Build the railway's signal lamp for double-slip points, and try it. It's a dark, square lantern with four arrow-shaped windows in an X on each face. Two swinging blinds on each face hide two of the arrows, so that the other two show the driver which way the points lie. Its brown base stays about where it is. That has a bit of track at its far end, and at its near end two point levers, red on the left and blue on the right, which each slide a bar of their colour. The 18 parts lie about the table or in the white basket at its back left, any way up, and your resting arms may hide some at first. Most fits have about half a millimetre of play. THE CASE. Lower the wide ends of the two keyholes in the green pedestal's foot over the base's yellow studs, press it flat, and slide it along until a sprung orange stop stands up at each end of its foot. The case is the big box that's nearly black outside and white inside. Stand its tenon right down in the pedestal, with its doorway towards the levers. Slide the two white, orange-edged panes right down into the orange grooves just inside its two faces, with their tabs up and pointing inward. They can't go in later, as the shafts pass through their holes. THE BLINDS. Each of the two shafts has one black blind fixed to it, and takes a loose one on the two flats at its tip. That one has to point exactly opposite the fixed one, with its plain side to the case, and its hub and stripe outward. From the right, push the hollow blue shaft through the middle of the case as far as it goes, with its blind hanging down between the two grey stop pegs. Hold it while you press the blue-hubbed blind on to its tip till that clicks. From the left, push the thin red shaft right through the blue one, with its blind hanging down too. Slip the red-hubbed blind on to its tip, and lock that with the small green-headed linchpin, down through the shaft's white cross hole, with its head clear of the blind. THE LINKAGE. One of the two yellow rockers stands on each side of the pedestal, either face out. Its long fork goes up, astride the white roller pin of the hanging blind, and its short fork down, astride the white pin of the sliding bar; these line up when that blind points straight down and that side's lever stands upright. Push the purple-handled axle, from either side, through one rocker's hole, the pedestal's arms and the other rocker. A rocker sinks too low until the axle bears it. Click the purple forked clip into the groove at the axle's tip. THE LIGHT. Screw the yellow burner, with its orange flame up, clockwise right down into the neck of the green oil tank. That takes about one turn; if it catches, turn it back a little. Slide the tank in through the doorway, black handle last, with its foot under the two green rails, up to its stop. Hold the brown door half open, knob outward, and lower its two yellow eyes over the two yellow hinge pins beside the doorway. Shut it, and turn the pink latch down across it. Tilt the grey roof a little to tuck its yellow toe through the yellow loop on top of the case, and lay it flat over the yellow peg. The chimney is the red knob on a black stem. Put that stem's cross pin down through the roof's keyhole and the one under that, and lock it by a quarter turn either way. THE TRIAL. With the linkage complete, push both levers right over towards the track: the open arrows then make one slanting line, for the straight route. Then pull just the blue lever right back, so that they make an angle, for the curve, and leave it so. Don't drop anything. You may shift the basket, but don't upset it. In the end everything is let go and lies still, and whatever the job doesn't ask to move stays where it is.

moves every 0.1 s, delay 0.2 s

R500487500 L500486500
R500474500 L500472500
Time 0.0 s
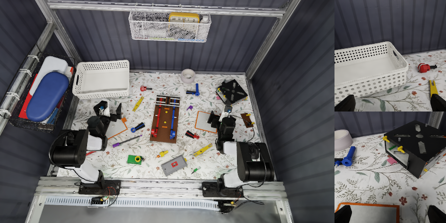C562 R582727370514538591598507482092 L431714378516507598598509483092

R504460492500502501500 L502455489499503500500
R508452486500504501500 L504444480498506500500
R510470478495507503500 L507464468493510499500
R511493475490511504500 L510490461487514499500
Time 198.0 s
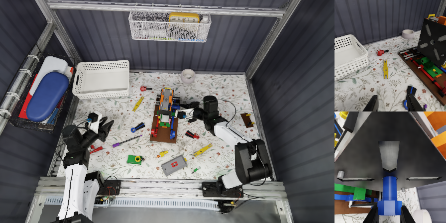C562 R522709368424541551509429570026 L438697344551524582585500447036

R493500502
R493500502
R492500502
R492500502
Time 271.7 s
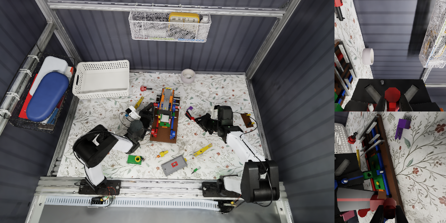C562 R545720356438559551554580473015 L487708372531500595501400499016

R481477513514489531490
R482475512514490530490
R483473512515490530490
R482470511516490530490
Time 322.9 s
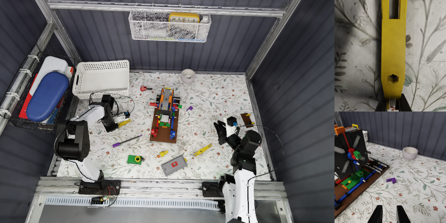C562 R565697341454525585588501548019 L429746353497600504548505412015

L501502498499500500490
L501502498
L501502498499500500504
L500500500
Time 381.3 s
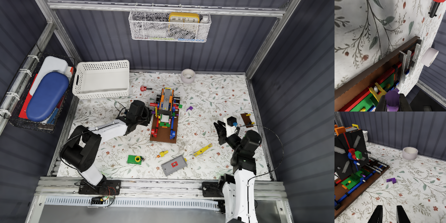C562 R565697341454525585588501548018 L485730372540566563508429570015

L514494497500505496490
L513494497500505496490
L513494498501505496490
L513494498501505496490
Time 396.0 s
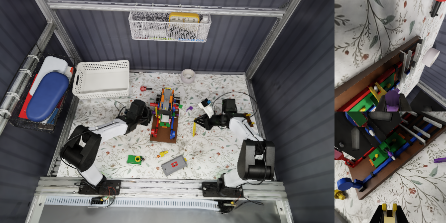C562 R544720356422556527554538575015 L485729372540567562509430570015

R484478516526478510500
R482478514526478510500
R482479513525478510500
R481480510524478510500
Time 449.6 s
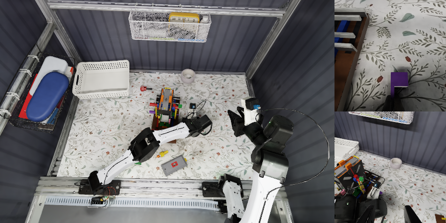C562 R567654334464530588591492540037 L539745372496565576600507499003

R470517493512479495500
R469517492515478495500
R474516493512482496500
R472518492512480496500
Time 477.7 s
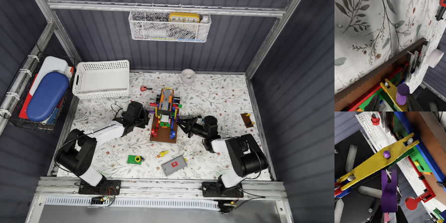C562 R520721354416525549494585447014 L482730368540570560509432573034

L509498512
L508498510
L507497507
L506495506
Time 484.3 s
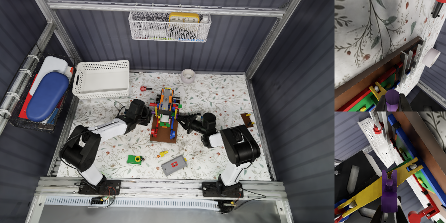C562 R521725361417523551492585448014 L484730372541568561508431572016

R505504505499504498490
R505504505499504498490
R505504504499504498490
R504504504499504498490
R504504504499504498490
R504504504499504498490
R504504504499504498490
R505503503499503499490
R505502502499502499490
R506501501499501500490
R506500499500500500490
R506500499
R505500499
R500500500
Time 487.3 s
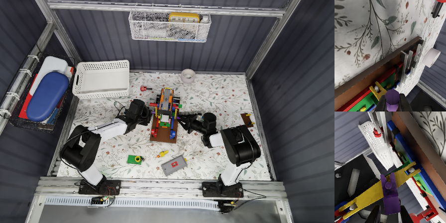C562 R522725362418524552492585448023 L484730372541568561508431571016

hold
hold
hold
L500500500500500500519
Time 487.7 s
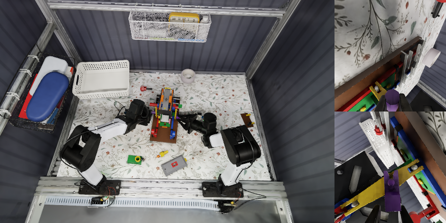C562 R521725362418523552492586449023 L484730372541568561508431571016

L500500500500500500519
L500500500500500500517
L500496504502499498500
L500493505503498498500
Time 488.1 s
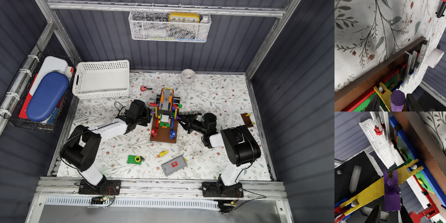C562 R521725361418523552492585449023 L484731371540570559510433573034

L500493505503498498500
L500494505503498498500
L500494504503498498500
L500495503502499498500
L499497502
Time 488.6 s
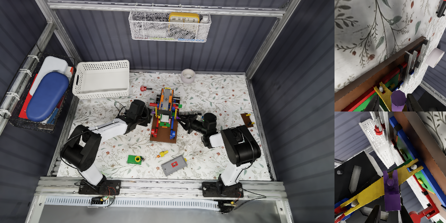C562 R521725361418523552492585449023 L485731371541569560509431572034

L499497501
L499498501
hold
hold
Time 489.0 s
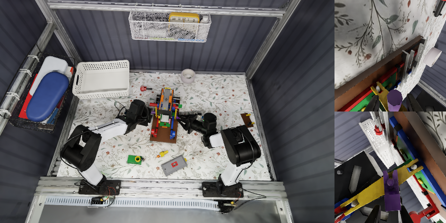C562 R521725361418523552492585449023 L485730372541568561508431572034

R510498493 L493490492
R520495485 L486481484
R519493474494498497507 L480475479504502504500
R513491467488496495507 L476473479507504508500
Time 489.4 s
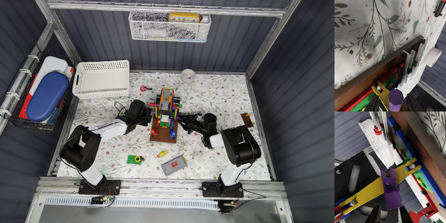C562 R525724359419524553491585448024 L483727369542567561508430571034

R502496461481493492512 L475482482510508514500
R498507455474492489508 L476491485511510519500
R496517453469492486512 L476495487513511522500
R495517453468492484508 L476493489515511523500
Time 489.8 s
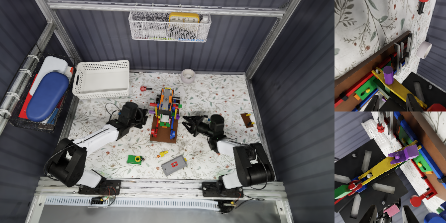C562 R527718350419533548496579439038 L477720363542563565519424562034

R496515454470493483500 L475490490516512523500
R498514454471494481500 L475487493517512523500
R497515454473494479500 L476486494518512523500
R497513455474495478500 L477486493518512523500
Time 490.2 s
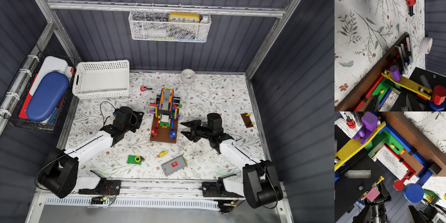C562 R524718338421553531510561422044 L471718359538560570539421547034

R494512457476494477500 L477486493519512523500
R494511459478495476500 L478484494519512523500
R490513464479496475500 L478484495520513523500
R489517468479496473500 L479483494519513523500
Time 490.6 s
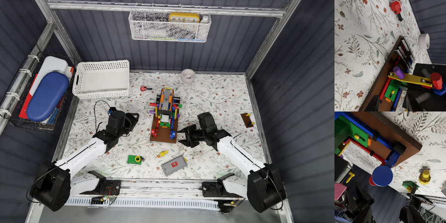C562 R519719328429569516525545415044 L465715356537556575556423530034

R487520474480496472500 L479484494519514522500
R486519478482497472500 L482483493519514522500
R486519481484496471500 L483485492519515522500
R487518481486496471500 L485485491518516522500
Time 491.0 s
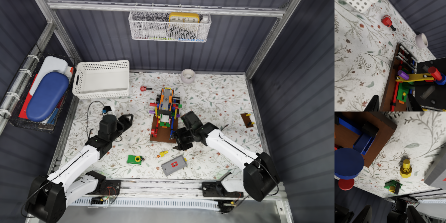C562 R510722322445584498540524412044 L457711354534548581572431510034

R492523483489497476500 L485484491519516522500
R496528483491499481500 L486484491518517522500
R505523486493501486500 L488486489518517523500
R507514491495501490500 L488487489517517523500
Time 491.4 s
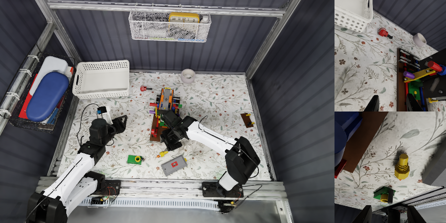C562 R502729318463592486549507413044 L449706351536539585584448488034

R507506495497501493500 L489489487517518523500
R507504495497501494500 L489490486516518523500
R507504495497501494500 L497495489511515517500
R507504494496501494500 L500495489510515515500
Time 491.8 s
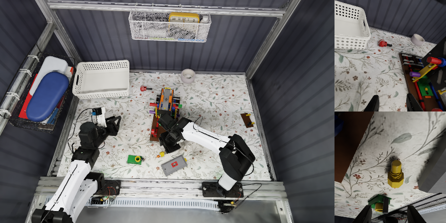C562 R502730317465593486548505412044 L442701349538531587590468471034

R506503495497500495500 L500496490509514514500
R504503496497500496500 L495496490509512514500
R503501497498500497500 L499496492507510510500
L502497492506510509500
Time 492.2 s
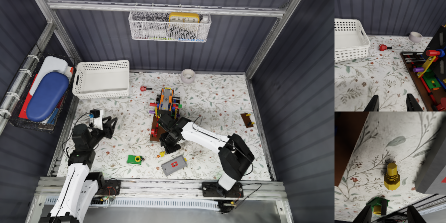C562 R503731316469594484548501412044 L440700347542528586591481462034

L501497493505510508500
L498496493506509509500
L498495493506509509500
L499494493507509509500
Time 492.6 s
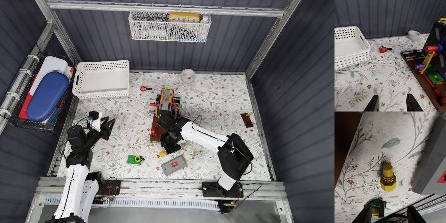C562 R504731316470594483548499412044 L438699346545526585589490456034

L501493494506508507500
L503492496505506505500
L504493497503505503500
L503494498502504502500
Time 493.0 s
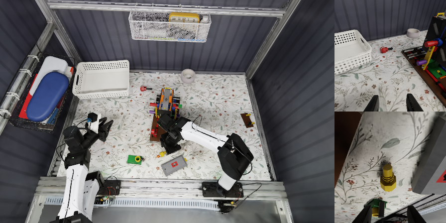C562 R504731316470594483548499412044 L437699344548525584587497451034

L502494499502503501500
L502494499502503501500
L501493500502502501500
L501493500
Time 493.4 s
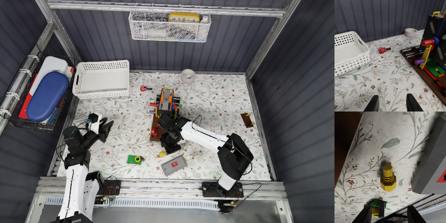C562 R504731316470594483548499412044 L437699344549525583586498449034

L500494501
L500497500
hold
hold
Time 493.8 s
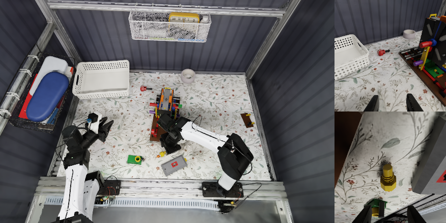C562 R504731316470594483548499412044 L438697344550524583585500448034

hold
hold
R496510500501499501500
R493518499
R494519498
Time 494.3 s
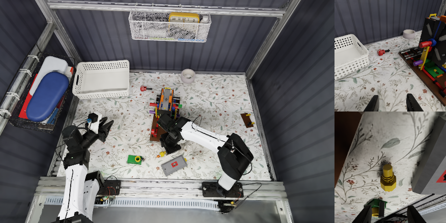C562 R504731316470594483548499412044 L438697344550524583585500448034

R497522496
R498520496
R498519496
R500514496
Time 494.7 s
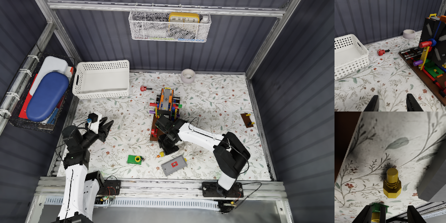C562 R501736316469594484549501413044 L438697344550524583585500448034

R501513496
R501512497
R501514496
R502515495
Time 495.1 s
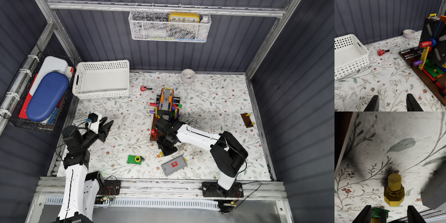C562 R499739316468594484549501413044 L438697344550524583585500448034

R502515495
R503513495
R504510496
R505508496
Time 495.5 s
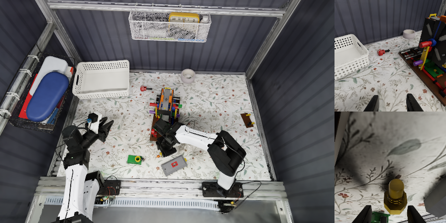C562 R498742315469594484549501413044 L438697344550524583585500448034

R505506496
R506507496
R506507496
R505505497
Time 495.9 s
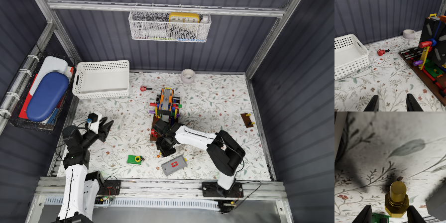C562 R499742315469594484549501413044 L438697344550524583585500448034

R503502498
hold
hold
hold
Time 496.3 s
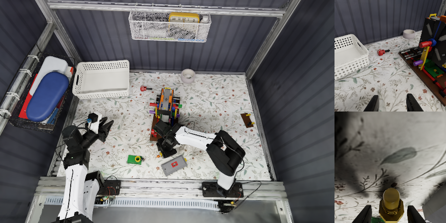C562 R500743314470594483548500413044 L438697344550524583586500448034

hold
hold
R500500500500500501481
R500500500500500501481
R500499500500500501489
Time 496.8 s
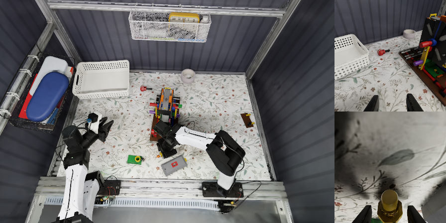C562 R500744314470594483549500413037 L438697344550524583586500448034

R499498501
R499498501
R499498501
R499498501500500501475
R499498501500500501475
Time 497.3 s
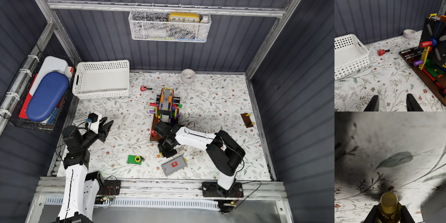C562 R500744314470594483549500413026 L438697344550524583586500448034

R499498501500500501476
R499498501
R499498501
R499498501
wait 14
R500485501 L511501495494499494500
R502472502 L523501489488499489500
R506460503498499506490 L529501485484498485507
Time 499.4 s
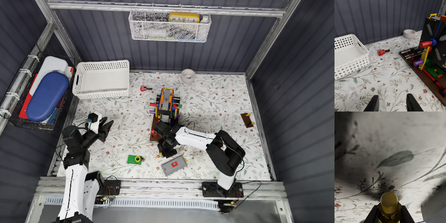C562 R499742314469594483549500413025 L439698343550525583586497449034

R511456502496497511490 L528501485482497484507
R516462500493497511490 L519502488483494486500
R515464499493495513490 L518504489482494486500
R512463498493493515490 L518504488482493486500
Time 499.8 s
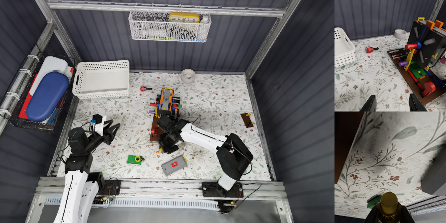C562 R502728318458589483548506413025 L449696338555529579584480449041

R510465498494493515490 L517501489484494487500
R503461501495493517490 L518500489484493486500
R497459502496493519490 L519499489483493486500
R494463502497493518490 L517499490485493487500
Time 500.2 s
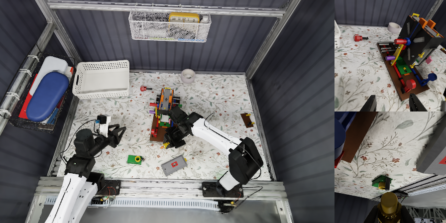C562 R505718319448583479550510414025 L455697334557534575582465454041

R488466504498494518490 L519498489484492486500
R482468505498494518490 L522498488482492484500
R485478504498495514490 L527498485480492482500
R490489502498497509490 L527497486479491482500
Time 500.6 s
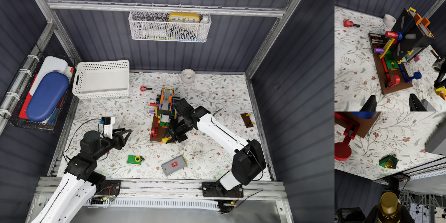C562 R502705322433571477551521417025 L465697327562539568575445463041

R495501500497498504490 L526499487478490482500
R497505499497498501490 L527499488478489481500
R498506499497499501490 L527497488478489481500
R498506500497499500490 L528495488479489480500
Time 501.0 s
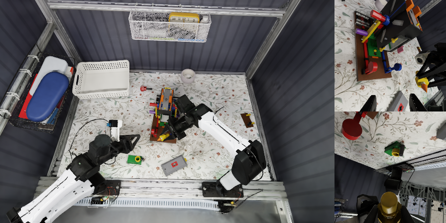C562 R501702322431568476552523418025 L475698320567544561566428479041

R498506500 L518491495486490484500
R498506501 L517490497488491485500
R499503501 L517489498490492485500
L520489497490494486500
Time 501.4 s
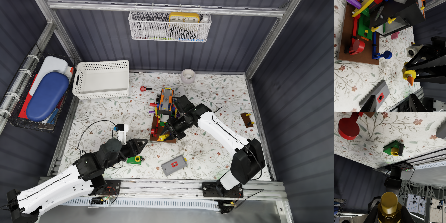C562 R500703322431567473552521417025 L481699316568546557559419495041

L517491497493496488500
L514491501496496491500
L513491503499496493500
L513493503500497495500
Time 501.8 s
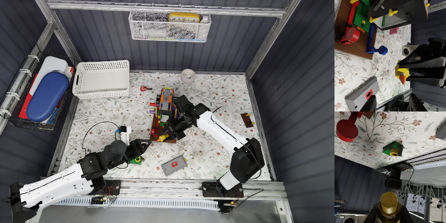C562 R500704322431567473552521417025 L486698315570545555551414506041

L512494504501498497500
L511493504501498497500
L511493504501499497500
L511492503502499496500
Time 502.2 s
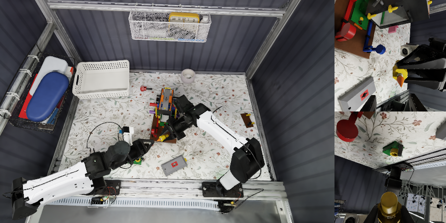C562 R500704322431567473552521417025 L489700315570546555550414508041

L508492502502499497500
L506491501502499497500
L504492501502499497500
L503493501
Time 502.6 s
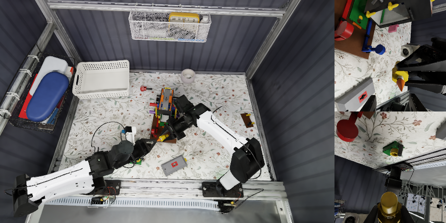C562 R500703322431567473552521417025 L491700316570546555550414508041

L503493501
L503494500
L503495500
L502496500
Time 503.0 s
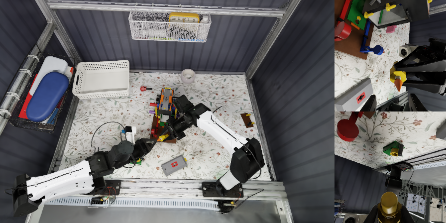C562 R500703322431567473552521417025 L492699316570544556549413508041

L501497501
L500498501
hold
hold
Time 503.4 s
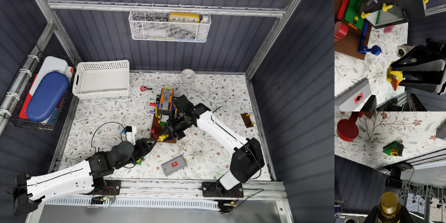C562 R500703322431567473552521417025 L492698316570543556548413507041

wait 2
L507504506
L513507510499499499500
L514506509
L513505509
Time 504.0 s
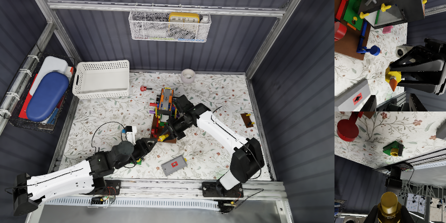C562 R500703322431567473552521417025 L494700317570544556548413508041

L510502509
L510499509501500497500
L507500507
L507500506
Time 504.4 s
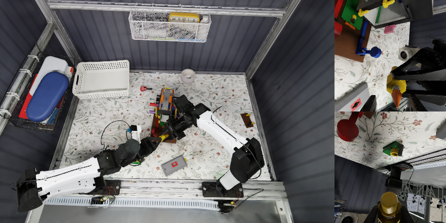C562 R500703322431567473552521417025 L497702319569545557549413509041

L506499506
L507501506
L507502506
L507502506
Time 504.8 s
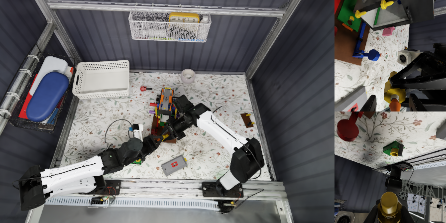C562 R500703322431567473552521417025 L499703321569544558548413509041

L505500504
L503499502
hold
hold
